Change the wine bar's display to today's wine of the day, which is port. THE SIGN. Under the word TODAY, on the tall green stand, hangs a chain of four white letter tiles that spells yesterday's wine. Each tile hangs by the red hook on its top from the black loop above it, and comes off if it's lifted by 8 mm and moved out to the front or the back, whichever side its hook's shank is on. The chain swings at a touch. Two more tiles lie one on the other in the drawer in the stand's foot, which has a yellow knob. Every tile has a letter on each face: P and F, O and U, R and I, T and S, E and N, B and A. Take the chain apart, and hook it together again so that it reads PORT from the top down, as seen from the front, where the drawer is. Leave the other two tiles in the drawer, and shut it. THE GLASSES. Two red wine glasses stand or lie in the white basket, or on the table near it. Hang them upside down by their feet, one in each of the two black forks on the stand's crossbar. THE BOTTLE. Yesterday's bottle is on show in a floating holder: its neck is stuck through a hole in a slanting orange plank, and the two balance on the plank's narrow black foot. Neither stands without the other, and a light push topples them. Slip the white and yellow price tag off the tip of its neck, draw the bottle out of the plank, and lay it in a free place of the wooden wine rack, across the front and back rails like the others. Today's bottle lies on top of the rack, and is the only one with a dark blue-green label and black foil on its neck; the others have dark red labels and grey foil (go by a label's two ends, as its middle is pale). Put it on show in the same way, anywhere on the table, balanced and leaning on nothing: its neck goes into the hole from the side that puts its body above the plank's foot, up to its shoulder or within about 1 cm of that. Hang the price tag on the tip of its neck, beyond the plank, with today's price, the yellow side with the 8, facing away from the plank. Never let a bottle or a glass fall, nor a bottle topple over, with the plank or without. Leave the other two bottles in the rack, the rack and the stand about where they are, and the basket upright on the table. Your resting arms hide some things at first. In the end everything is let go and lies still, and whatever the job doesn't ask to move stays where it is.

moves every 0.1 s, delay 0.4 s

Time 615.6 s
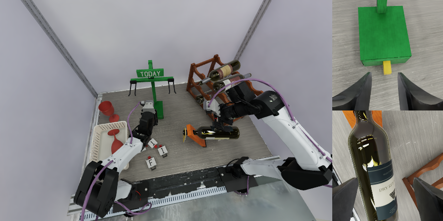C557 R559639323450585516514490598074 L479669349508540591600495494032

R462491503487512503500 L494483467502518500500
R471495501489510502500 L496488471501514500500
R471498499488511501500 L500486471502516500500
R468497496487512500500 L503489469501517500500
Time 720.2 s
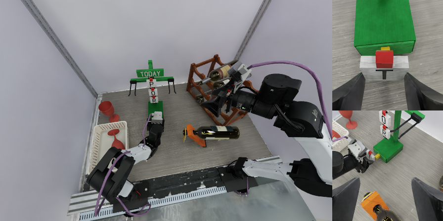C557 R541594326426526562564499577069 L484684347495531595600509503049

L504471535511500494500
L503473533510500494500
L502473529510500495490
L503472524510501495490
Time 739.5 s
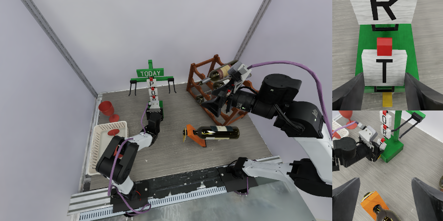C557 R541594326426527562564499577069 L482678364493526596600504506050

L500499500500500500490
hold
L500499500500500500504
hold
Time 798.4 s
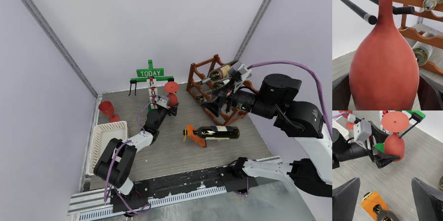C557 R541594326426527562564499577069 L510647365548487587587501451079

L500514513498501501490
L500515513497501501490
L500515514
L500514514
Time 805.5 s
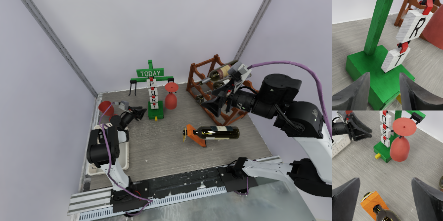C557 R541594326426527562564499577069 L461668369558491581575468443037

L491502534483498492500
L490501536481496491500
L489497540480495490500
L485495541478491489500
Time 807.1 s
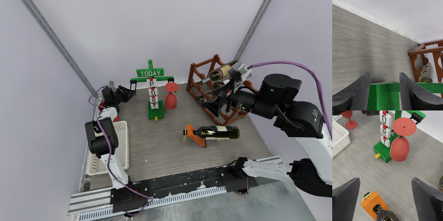C557 R541594326426527562564499577069 L441669396533529590555416507037

L480465482484481485500
L481466481484482485500
L483466480484482484500
L484467479485482484500
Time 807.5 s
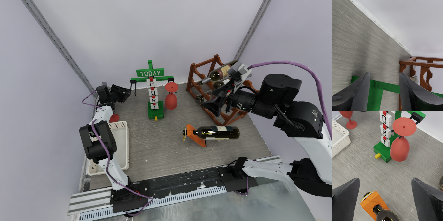C557 R541594326426527562564499577069 L435663392522539590539412528037

L485468478485482484500
L486470477484482484500
L487471477484482484500
L487473476484482483500
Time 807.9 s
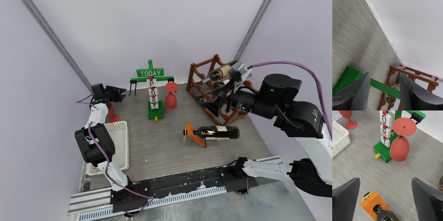C557 R541594326426527562564499577069 L429659388514551585519414548037

L489477474484482483500
L490481473483483482500
L490483473483483482500
L491484474483483482500
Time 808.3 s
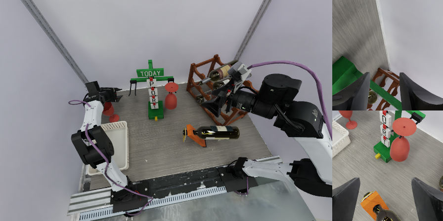C557 R541594326426527562564499577069 L425656384509561578496422562037

L492490474482483481500
L494497473481483481500
L495503473480483480500
L495507472479483479500
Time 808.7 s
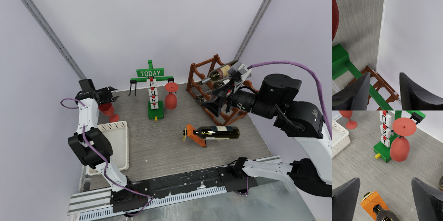C557 R541594326426527562564499577069 L420651378508570571473433569037

L496506472479483478500
L497504472479483478500
L499502471480484478500
L504501477484489483500
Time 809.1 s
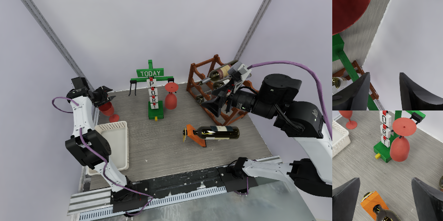C557 R541594326426527562564499577069 L417649373510577563451449571037

L506502477485490483500
L507501479486491484500
L506500480487491484500
L506500482489494488500
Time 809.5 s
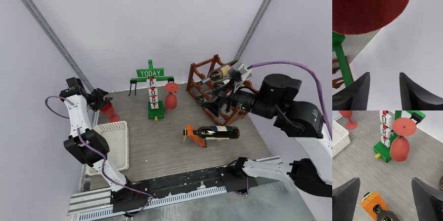C557 R541594326426527562564499577069 L413650368513584553433468567037

L507500482490494488500
L508499482490494488500
L507499484491494488500
L506498485491495489500
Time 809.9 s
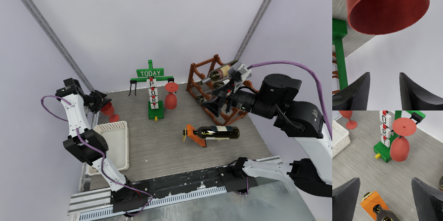C557 R541594326426527562564499577069 L413650364518586548424481563037

L506499486491495489500
L508499487493497491500
L509499488494498493500
L510498489495500494500
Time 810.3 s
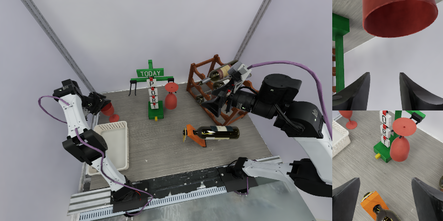C557 R541594326426527562564499577069 L412650362521587544420489559037

L510498490495500494500
L510498490496500495500
L509498491496500495500
L508498492497501496500
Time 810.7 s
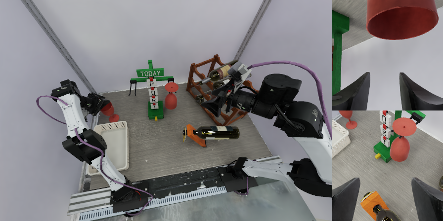C557 R541594326426527562564499577069 L412651361522588543418493556037

L506498493497501497500
L504498496
L502500498
L501503499
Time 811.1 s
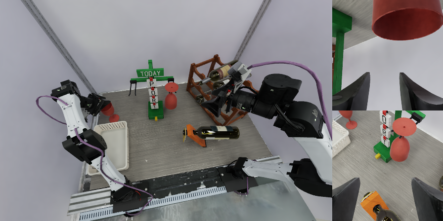C557 R541594326426527562564499577069 L413651360525588541417497556037

L500504500
L499504501
L499504501
L499503501
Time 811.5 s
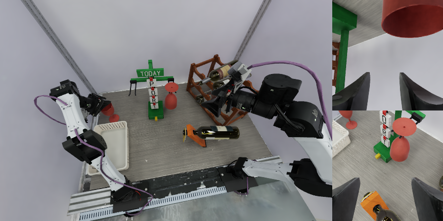C557 R541594326426527562564499577069 L414649359526588540417499556037

hold
hold
hold
L500506500
L500514501
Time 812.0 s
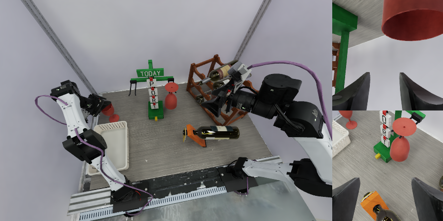C557 R541594326426527562564499577069 L414650359527588539417500556037

L500524501
L499521502503500502500
L498506504506500504500
L498495505509500505500
L498489505510500506500
L499491503508500505500
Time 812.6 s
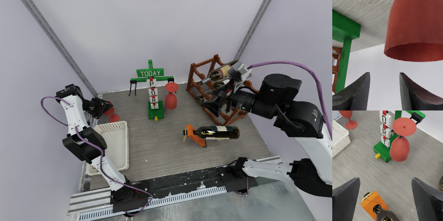C557 R541594326426527562564499577069 L415662358531589533418508556037

L499492503507500504500
L499492503506500503500
L500492502506500503500
L501494500505500503500
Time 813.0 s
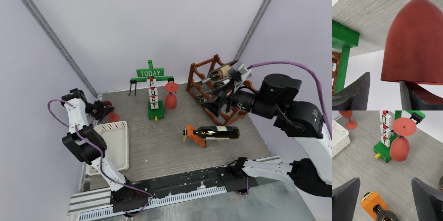C557 R541594326426527562564499577069 L415666358530589535418505556037

L501496499504499502500
L501497499503499502500
L501496498
L501496498
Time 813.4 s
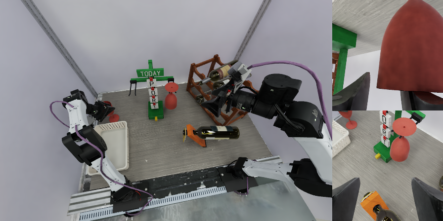C557 R541594326426527562564499577069 L414668360528588537418503557037

L501497498
L502497498
L502497497
L502497497
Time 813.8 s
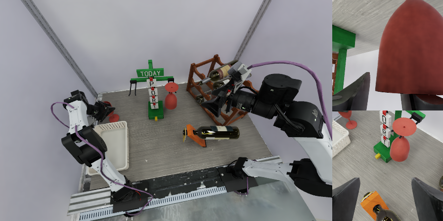C557 R541594326426527562564499577069 L414668360528588539418500557037

L502497497
L501497498
L501497499
L500497499
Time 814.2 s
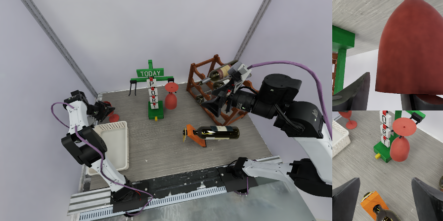C557 R541594326426527562564499577069 L414668360527588540418500557037

L500497500
L500497500
L500497500
L500497500
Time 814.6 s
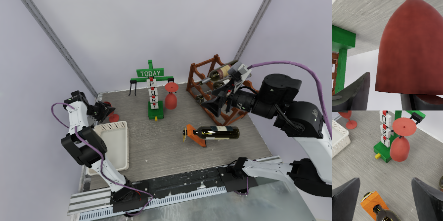C557 R541594326426527562564499577069 L414668359527588540418500557037

L500497500
L500497500
L500497500
L501497500
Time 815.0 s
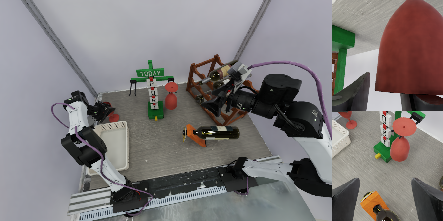C557 R541594326426527562564499577069 L414668359527588540417500556037

L501498500
L500498501
hold
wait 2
L500500501500501500464
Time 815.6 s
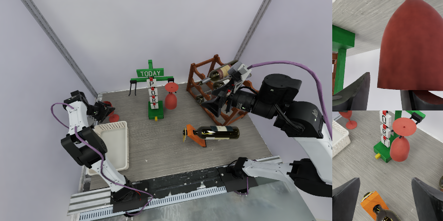C557 R541594326426527562564499577069 L414667359526588540417500556037

L500500501500501500464
L500500501500501500476
L500501500499501499487
L501501501500501499489
L500501501500501499489
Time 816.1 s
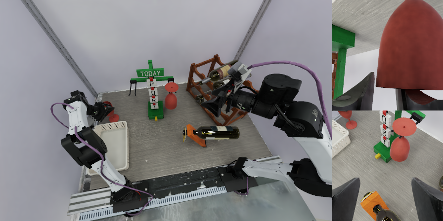C557 R541594326426527562564499577069 L414666359525588541417498556014

L500503502500501499489
L500503502
L500503502
L500503502
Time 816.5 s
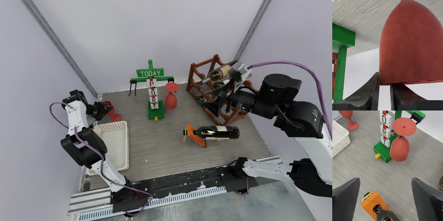C557 R541594326426527562564499577069 L414666359526588540417499556012

L500503502
L500503502
L500504502
L500505502
